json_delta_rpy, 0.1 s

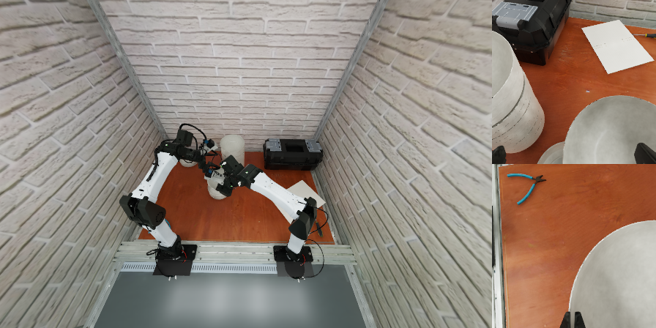R 236 86 263, 10 65 -75, 98 -19 -3, 3. L 370 103 322, 21 -82 -54, -97 -25 1, 93. Camera -112 -50 877, 64 0 -77, 1 -100 1

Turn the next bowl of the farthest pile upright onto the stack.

{"right": {"position": {"x": 0.2, "y": 0.1, "z": 1.6}, "rotation": {"roll": 0.3, "pitch": -0.2, "yaw": 0.0}, "grip": 0.00}}
